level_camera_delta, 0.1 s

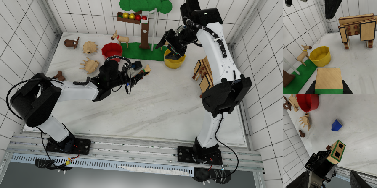R 93 557 511, -58 80 17, 72 59 -35, 58. L 19 647 479, 85 19 50, 43 30 -85, 31. Camera 847, 1 88 48, 100 -1 0

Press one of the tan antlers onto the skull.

R514462473490510517499 L527416450538517475469
